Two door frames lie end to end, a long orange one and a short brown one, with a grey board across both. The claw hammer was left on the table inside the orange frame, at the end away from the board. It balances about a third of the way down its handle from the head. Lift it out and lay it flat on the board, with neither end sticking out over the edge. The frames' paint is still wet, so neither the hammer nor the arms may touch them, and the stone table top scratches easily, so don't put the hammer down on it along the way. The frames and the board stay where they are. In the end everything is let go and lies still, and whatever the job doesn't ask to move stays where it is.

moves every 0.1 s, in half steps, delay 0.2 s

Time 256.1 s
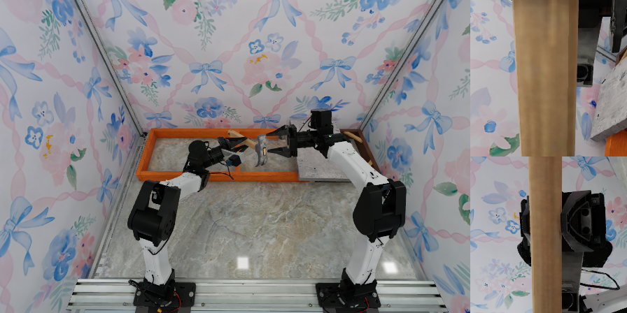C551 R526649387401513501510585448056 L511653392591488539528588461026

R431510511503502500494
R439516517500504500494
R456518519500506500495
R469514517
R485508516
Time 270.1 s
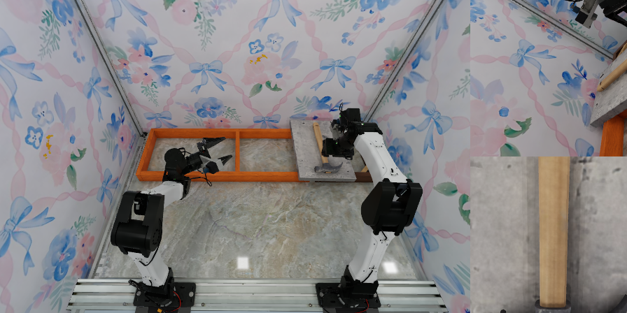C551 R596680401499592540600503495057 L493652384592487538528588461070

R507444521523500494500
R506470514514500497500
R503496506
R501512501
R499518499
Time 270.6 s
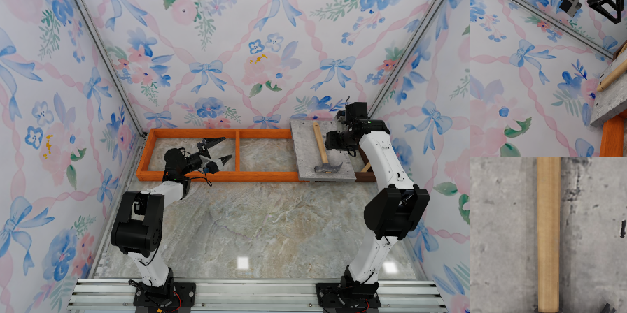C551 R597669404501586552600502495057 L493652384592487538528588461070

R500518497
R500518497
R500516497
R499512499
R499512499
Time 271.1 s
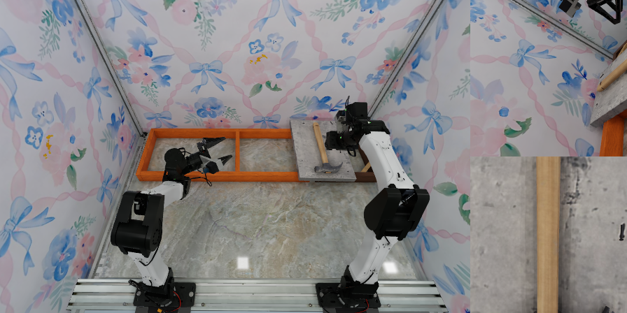C551 R597670404501585552600501495057 L493652384592487538528588461070

R499512499
R499510499
R500506500
R500506500
R500506500
R499504501
R499504501
hold
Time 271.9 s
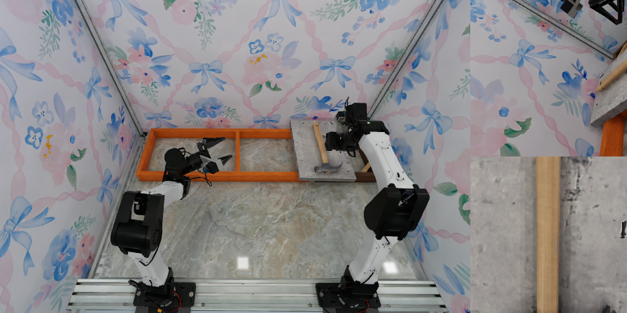C551 R597671404501586551600501495057 L493652384592487538528588461070

hold
R500496500
R500496500
R500496500
R500496500
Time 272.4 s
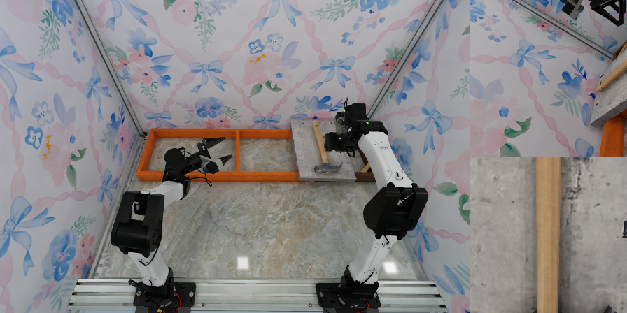C551 R597672404501586550600501495057 L493652384592487538528588461070

R500496500
R500496500
R500496500
R500496500
R500494500
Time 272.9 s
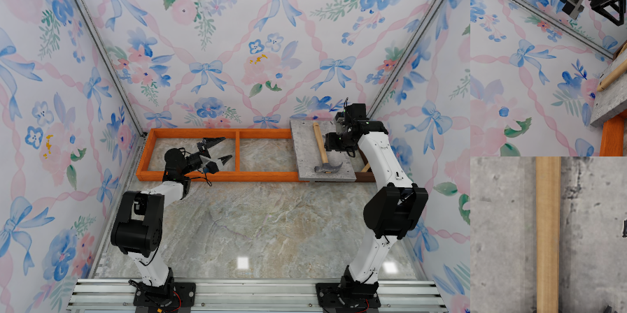C551 R597672404501586550600501495057 L493652384592487538528588461070

R500496500
R500496500
R500496500
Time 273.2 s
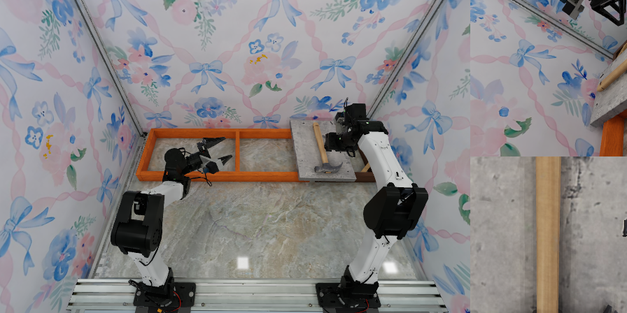C551 R597672404501586550600501495057 L493652384592487538528588461070

done
